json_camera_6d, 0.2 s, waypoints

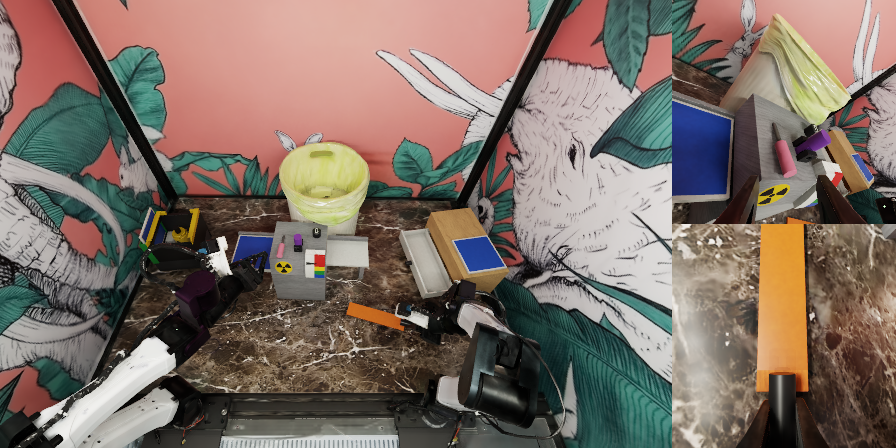R 220 295 900, -53 30 79, 29 -82 50, 18. L -195 85 764, 44 -58 69, 72 -23 -65, 42. Camera 904, 3 -63 -77
{"right": {"position": [0.220, 0.295, 0.900], "rotation": [-0.800, -0.491, -0.346, 0.286, -0.818, 0.500], "gripper": 0.018}, "left": {"position": [-0.195, 0.085, 0.764], "rotation": [-0.537, -0.783, -0.315, 0.722, -0.233, -0.652], "gripper": 0.042}}

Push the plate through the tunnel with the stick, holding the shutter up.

{"right": {"position": [0.225, 0.303, 0.898], "rotation": [-0.826, -0.479, -0.297, 0.284, -0.809, 0.515], "gripper": 0.000}, "left": {"position": [-0.209, 0.096, 0.777], "rotation": [-0.721, -0.637, -0.272, 0.593, -0.364, -0.718], "gripper": 0.042}}
